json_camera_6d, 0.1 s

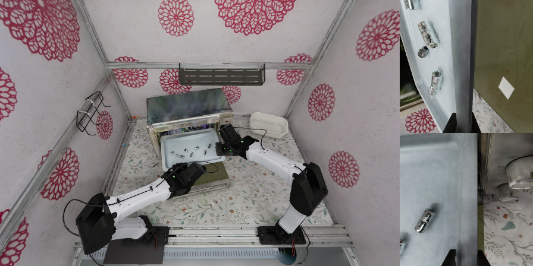R 108 83 872, -24 12 96, 97 -7 25, 22. L -97 167 817, -18 -22 96, 12 96 24, 11. Camera 886, -1 -64 -77
{"right": {"position": [0.108, 0.083, 0.872], "rotation": [-0.100, -0.990, 0.098, 0.965, -0.073, 0.251], "gripper": 0.022}, "left": {"position": [-0.097, 0.167, 0.817], "rotation": [0.975, -0.163, 0.148, 0.124, 0.963, 0.241], "gripper": 0.011}}

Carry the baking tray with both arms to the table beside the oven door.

{"right": {"position": [0.107, 0.083, 0.871], "rotation": [-0.097, -0.991, 0.097, 0.964, -0.069, 0.257], "gripper": 0.011}, "left": {"position": [-0.097, 0.167, 0.817], "rotation": [0.975, -0.163, 0.148, 0.124, 0.963, 0.241], "gripper": 0.000}}
